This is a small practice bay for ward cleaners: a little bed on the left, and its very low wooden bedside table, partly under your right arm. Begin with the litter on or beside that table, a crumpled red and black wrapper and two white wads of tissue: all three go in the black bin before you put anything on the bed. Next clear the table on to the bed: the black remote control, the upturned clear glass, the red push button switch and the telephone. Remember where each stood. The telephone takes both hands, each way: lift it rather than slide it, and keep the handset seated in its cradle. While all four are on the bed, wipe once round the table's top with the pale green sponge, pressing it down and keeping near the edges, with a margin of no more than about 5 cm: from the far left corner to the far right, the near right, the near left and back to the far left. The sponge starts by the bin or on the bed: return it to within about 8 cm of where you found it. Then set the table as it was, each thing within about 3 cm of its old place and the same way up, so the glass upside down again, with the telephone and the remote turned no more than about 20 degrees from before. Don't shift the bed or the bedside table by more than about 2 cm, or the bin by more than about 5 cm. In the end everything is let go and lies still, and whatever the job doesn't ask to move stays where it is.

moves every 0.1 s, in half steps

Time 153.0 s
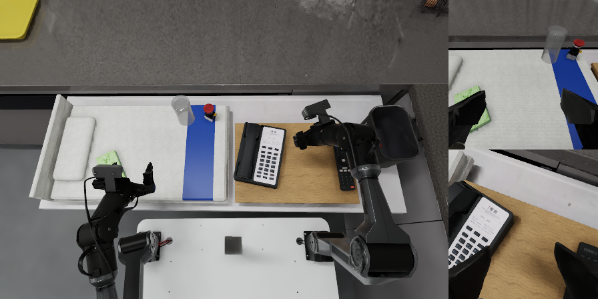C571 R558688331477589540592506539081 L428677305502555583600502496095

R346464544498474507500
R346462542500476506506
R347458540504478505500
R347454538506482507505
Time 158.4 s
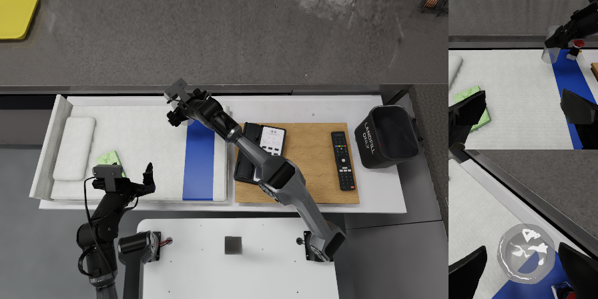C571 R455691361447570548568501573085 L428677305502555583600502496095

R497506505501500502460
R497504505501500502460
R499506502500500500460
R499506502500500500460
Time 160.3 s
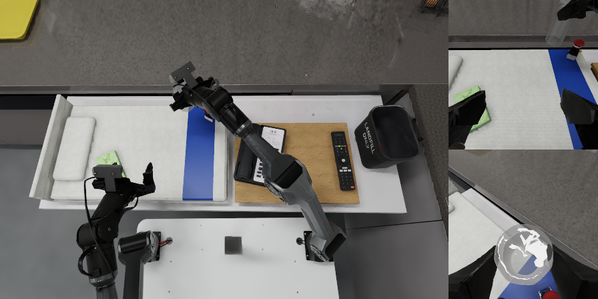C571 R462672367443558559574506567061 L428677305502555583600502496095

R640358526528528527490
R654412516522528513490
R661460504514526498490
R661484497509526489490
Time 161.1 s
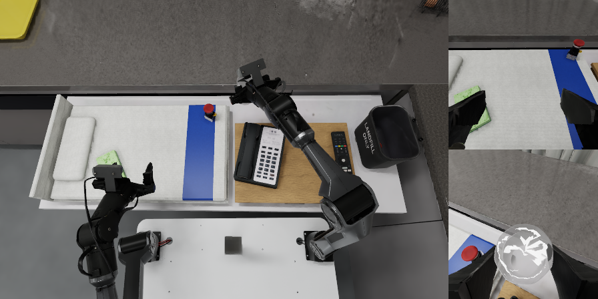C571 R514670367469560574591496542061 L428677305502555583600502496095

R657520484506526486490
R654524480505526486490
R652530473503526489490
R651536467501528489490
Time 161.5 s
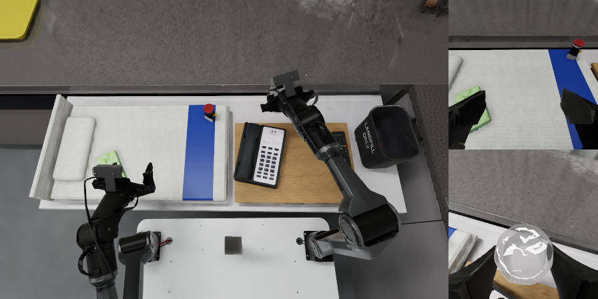C571 R540677362485563576596490527061 L428677305502555583600502496095

R640548443494534500490
R628558423486538510490
R598570419484536517490
R571578425484532519490
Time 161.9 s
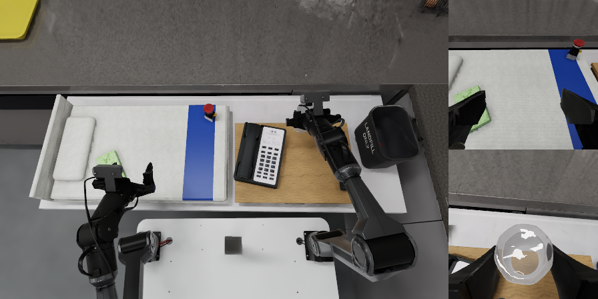C571 R560687348498569572600496507061 L428677305502555583600502496095

R537574455490520515490
R518566481496510507490
R506550500
R502538506
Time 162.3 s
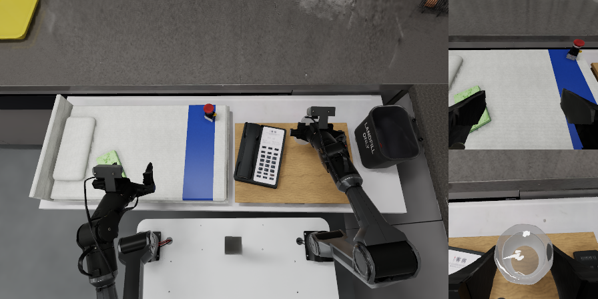C571 R563695343499570572600503499061 L428677305502555583600502496095

R502530508
R501528504495500497490
R503528503493500498490
R502528501491498496490
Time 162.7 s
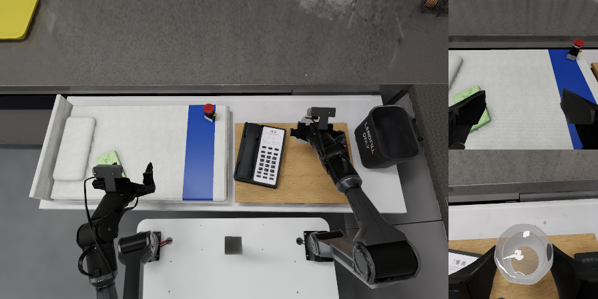C571 R564695343499568573600503499061 L428677305502555583600502496095

R502528501491498496490
R501528502493498496490
R502526501493500498535
R502524501493500498535
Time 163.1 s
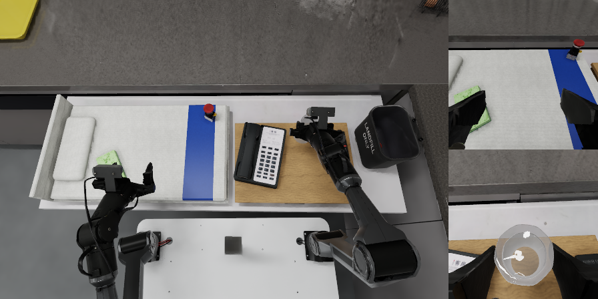C571 R563696344498569573600503500076 L428677305502555583600502496095

R504524499491500498528
R503514497495500497508
R503506497
R501502498
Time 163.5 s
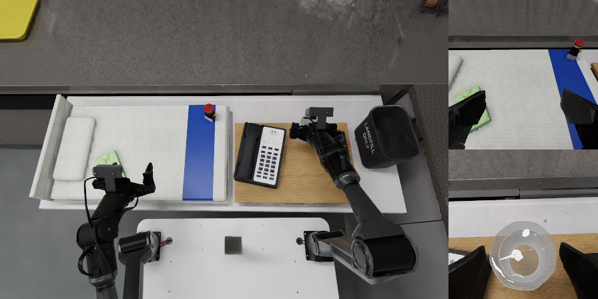C571 R564698344499570571600502500094 L428677305502555583600502496095

R501504496
R501504496
hold
hold
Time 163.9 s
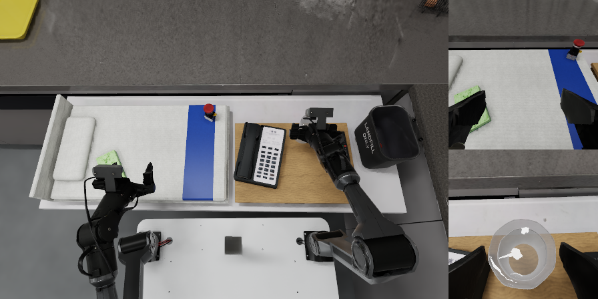C571 R564698344499571571600501500094 L428677305502555583600502496095

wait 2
R498450494504500501500
R499400490509500502500
R490356492506490492500
R476334496502478485500
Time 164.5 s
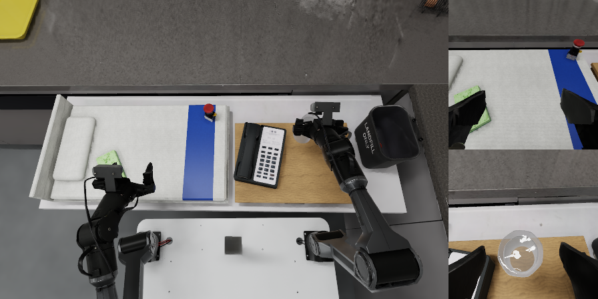C571 R564688343500570572600501499094 L428677305502555583600502496095

R429384513489464484500
R386438529480454487500
R354486536479454493491
R344508537481458497491
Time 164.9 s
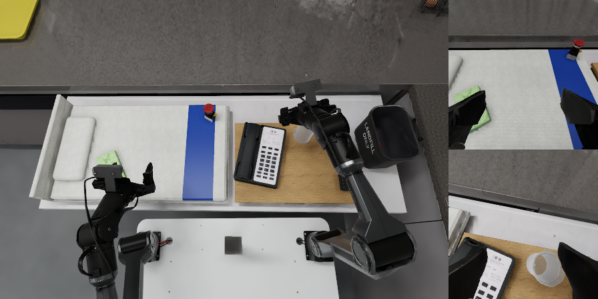C571 R546674347489577563597494524088 L428677305502555583600502496095

R341510531486462502490
R343504531491464505494
R341500527493466506492
R343496524496468507494
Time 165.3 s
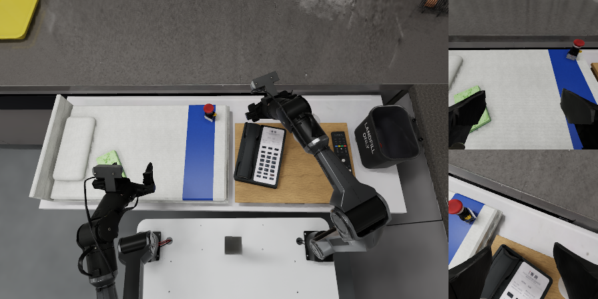C571 R520678353477581554591498542077 L428677305502555583600502496095

R344494522498468507500
R344490520500468508500
R347484517505470509500
R351480516508470512500
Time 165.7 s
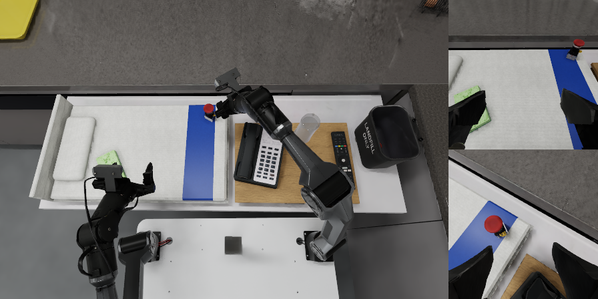C571 R498682358469582548584500555075 L428677305502555583600502496095

R378472509509476512500
R405466503509480512500
R447458496509488510500
R476450494509492510500
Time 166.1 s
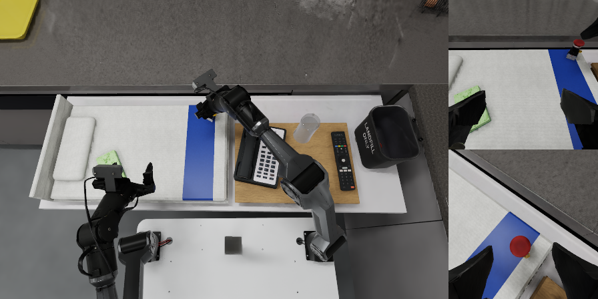C571 R481686361462581545577501563075 L428677305502555583600502496095

R492446492507494511500
R495444491507496511500
R495444491507496509500
R498446492508498508500
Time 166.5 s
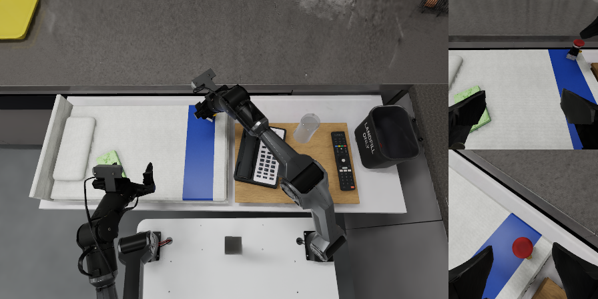C571 R480685360460580545577502564075 L428677305502555583600502496095

R500452494507498509500
R500464494506498507500
R499478496
R498492501
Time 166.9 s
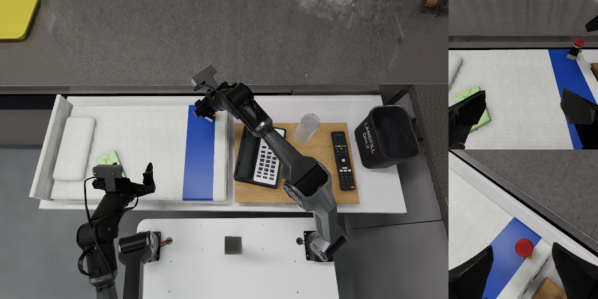C571 R480679359458578547576502565075 L428677305502555583600502496095

hold
R499504502
R498504501
R500504500
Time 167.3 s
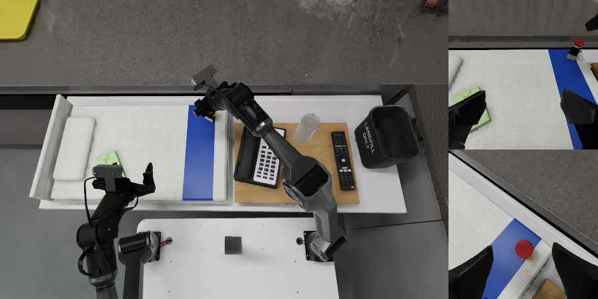C571 R480679360457577547576502565075 L428677305502555583600502496095

R500504500
hold
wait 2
R499534502497500497500
R495564505494500493500
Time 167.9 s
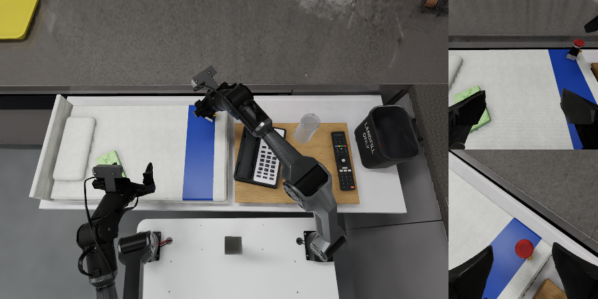C571 R480681360458578546576502565075 L428677305502555583600502496095

R492594508492500492500
R489610511489500491500
R489596511492500494500
R492574510
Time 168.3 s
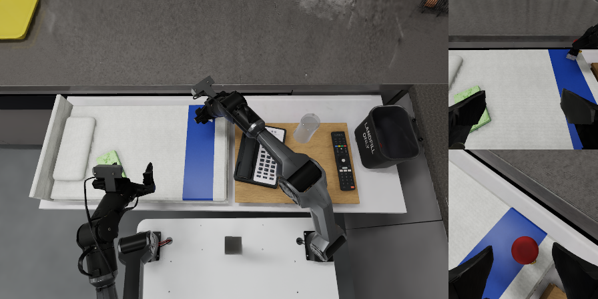C571 R478697361461582543576503565075 L428677305502555583600502496095

R496540507
R497516505
R498506501
R500504500
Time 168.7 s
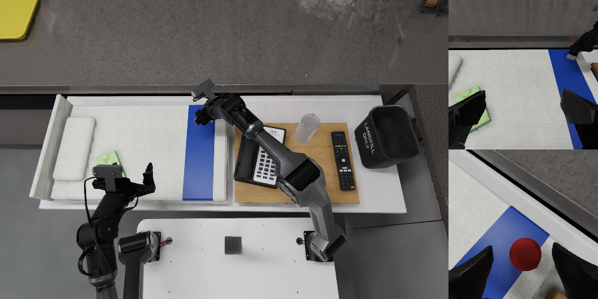C571 R478699362460581543576503565075 L428677305502555583600502496095

R500504500499502498460
R500506500499500498460
R502504499499502498460
R502502499499500498460
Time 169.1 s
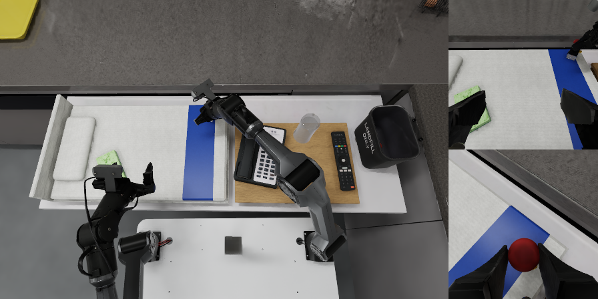C571 R478700362461581543576502565037 L428677305502555583600502496095

R502502499499502498464
R502502499500500500464
R502502499500500500464
hold
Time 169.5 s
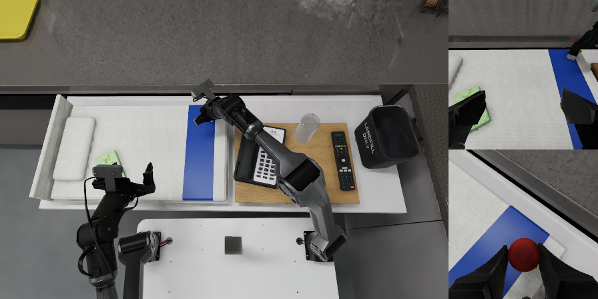C571 R478700362461581543576502565037 L428677305502555583600502496095

hold
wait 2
R505452495502502501490
R510402491505502505490
R544396455500506500490
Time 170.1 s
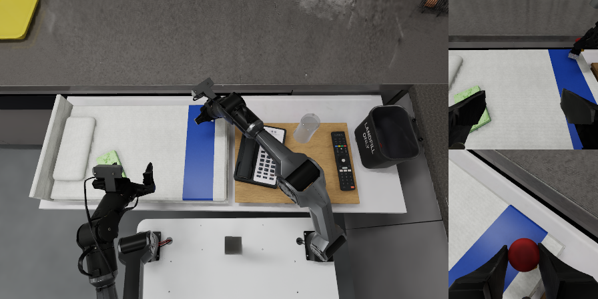C571 R479696360462582542576502565037 L428677305502555583600502496095

R574400424497508497490
R597422401495512497490
R603446393493512496490
R607464390495514497490
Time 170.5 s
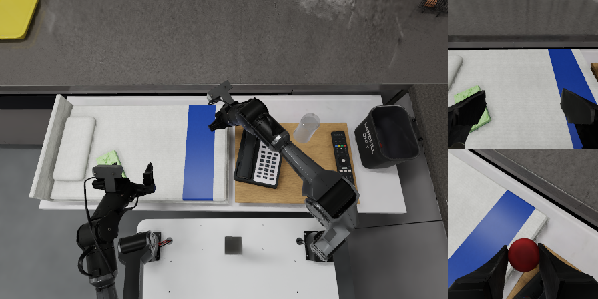C571 R495682345466583543580502560037 L428677305502555583600502496095

R607472392498514499490
R612488393500514500490
R613502398501514502490
R613524405501516502490
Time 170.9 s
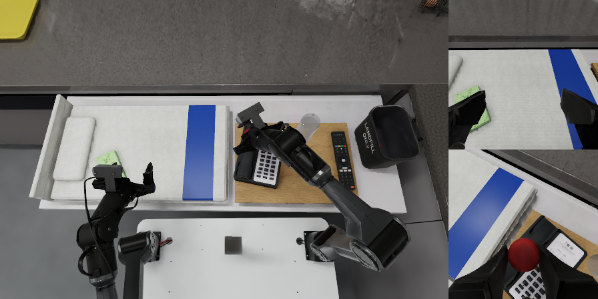C571 R514678324468583546584503554037 L428677305502555583600502496095

R614538409498516501490
R614554415498518499490
R612564417497520497490
R611572420499522496490
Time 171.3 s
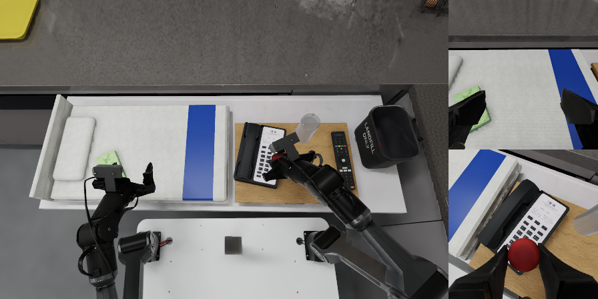C571 R534683307470581550589505545037 L428677305502555583600502496095

R611576420498522494490
R592586435498520492490
R574596451495518491490
R543592476493512491490
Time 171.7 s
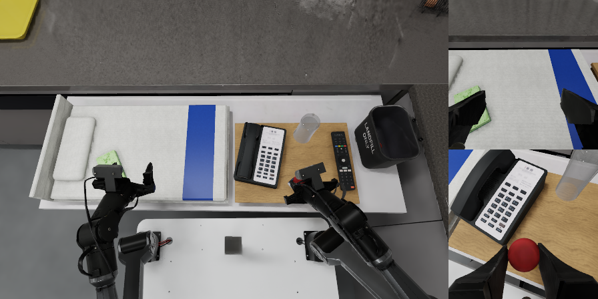C571 R549694293475579556593504536037 L428677305502555583600502496095

R522582496492506492490
R505560509493502491490
R499546513493500491490
R497532511492500494490
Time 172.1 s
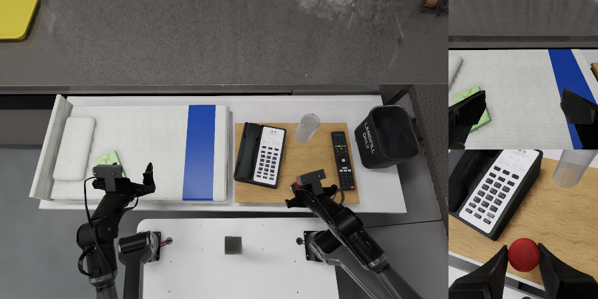C571 R551702293476579557594504534037 L428677305502555583600502496095

R498524509492500492490
R498520509492500492490
R498518507490500492490
R498518507492500492490
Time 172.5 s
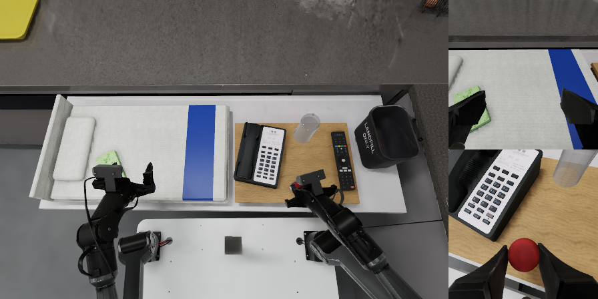C571 R552703293476578557594504533037 L428677305502555583600502496095

R498518507492498492490
R498516507492500492490
R499514504492500494490
R501510502495500495539
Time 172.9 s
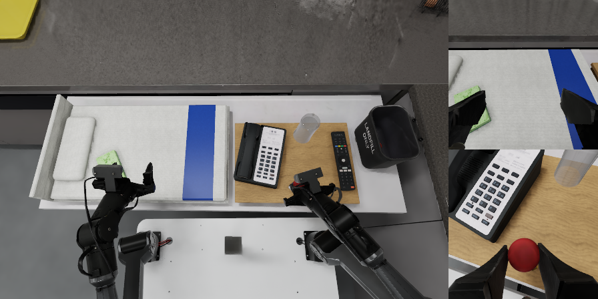C571 R551704294478580556594503533039 L428677305502555583600502496095

R502508499495500495539
R502508499495500497532
R502502499498500499512
hold
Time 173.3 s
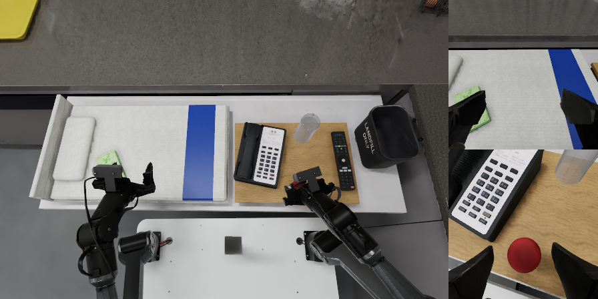C571 R551705294479582554594502533074 L428677305502555583600502496095

hold
hold
hold
hold
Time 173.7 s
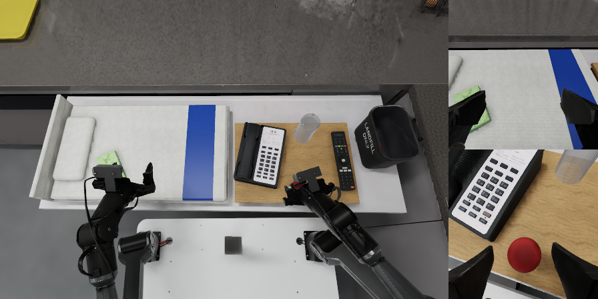C571 R551705294479582554594502533074 L428677305502555583600502496095

hold
hold
R501460498505500503500
R500422494510500506500
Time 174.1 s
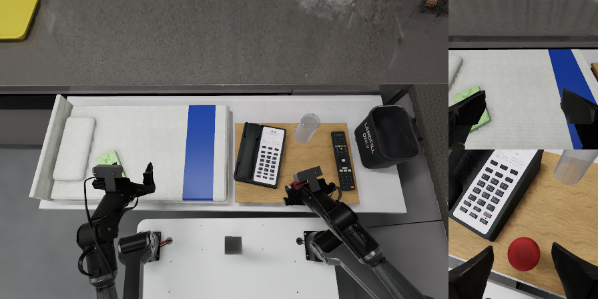C571 R551702294479581554594502533074 L428677305502555583600502496095

R506386492515504510500
R513372488516506514500
R543386513530522512500
R568404535542534509500
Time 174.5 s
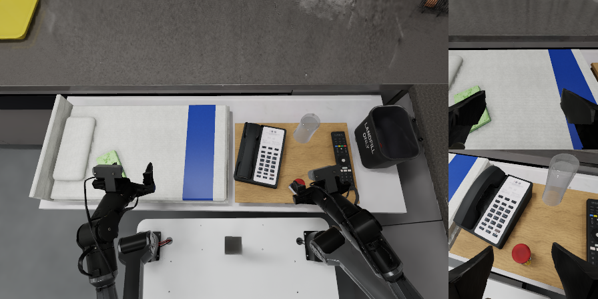C571 R553684293476574563595506529074 L428677305502555583600502496095

R580434551545542504500
R585446560548542499500
R568456552541532497500
R551466542534524497500
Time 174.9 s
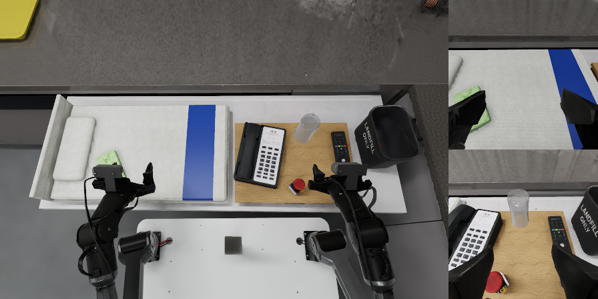C571 R568676302497557582600502503074 L428677305502555583600502496095

R526474526523510500500
R511482516517504502500
R501488510511498501500
R496490507509498502500
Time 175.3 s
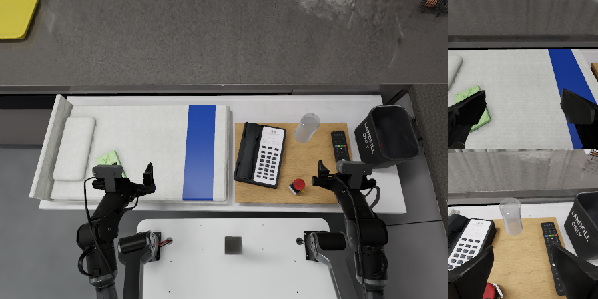C571 R571674303500553585600501499074 L428677305502555583600502496095

R496488507509498502500
R496488507509498502500
R498490507507500502500
R499494504
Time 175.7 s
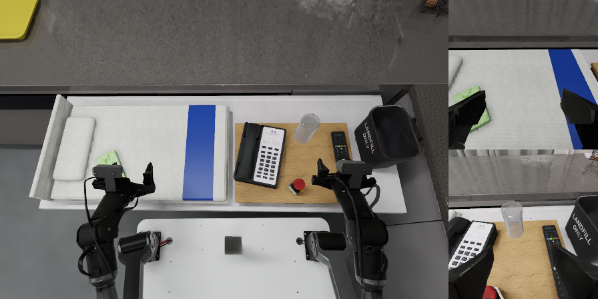C571 R570673304499551586600501500074 L428677305502555583600502496095

hold
hold
hold
hold
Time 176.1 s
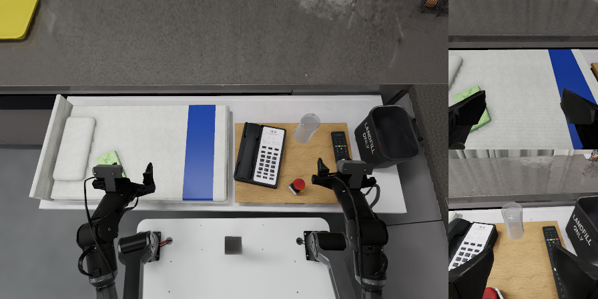C571 R570673304499550586600502500074 L428677305502555583600502496095

hold
hold
hold
hold
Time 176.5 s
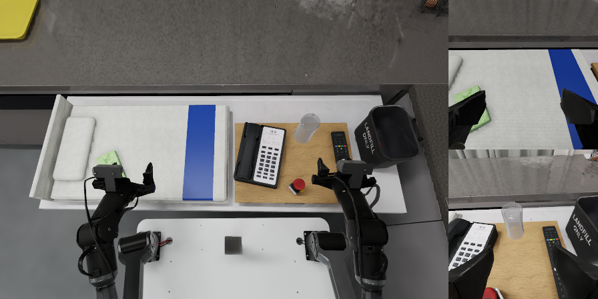C571 R570673304499550586600502500074 L428677305502555583600502496095

hold
hold
hold
hold
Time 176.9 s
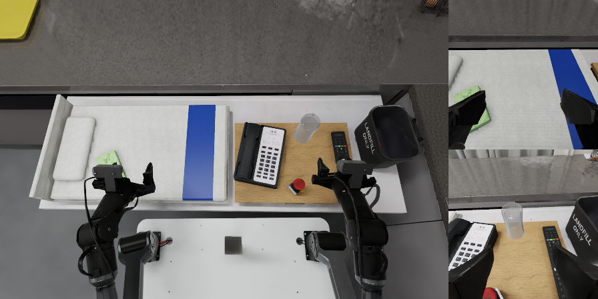C571 R570673304499550586600502500074 L428677305502555583600502496095

hold
hold
hold
hold
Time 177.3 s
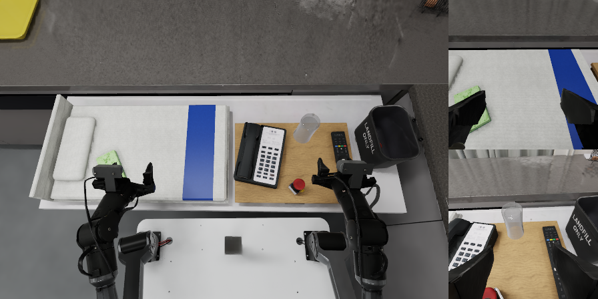C571 R570673304499550586600502500074 L428677305502555583600502496095

done
